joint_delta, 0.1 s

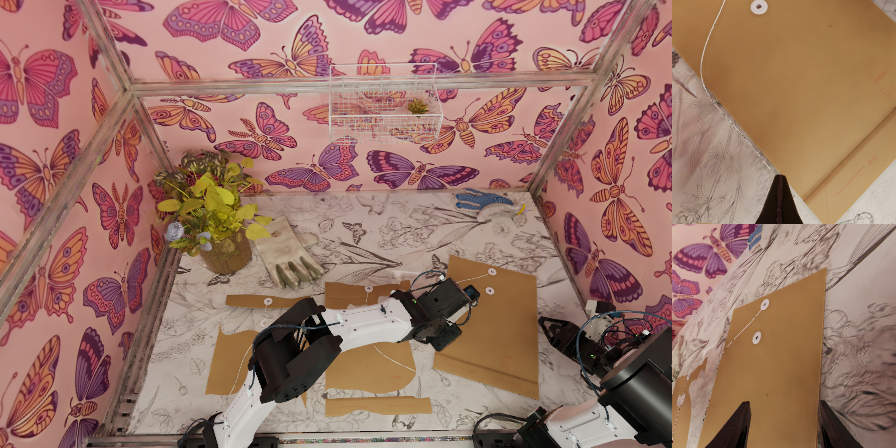R joints -58 90 27 -6 -58 -18, 251 -429 57, 83 30 -47, -10 -75 -66, 49. L joints -63 124 91 -23 -1 -2, 249 -174 70, 27 -49 -83, -87 -49 0, 0. Camera -111 69 904, 63 1 -78, -1 -100 -2

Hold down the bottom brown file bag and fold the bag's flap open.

R507492508478526485501 L491501530500499501500
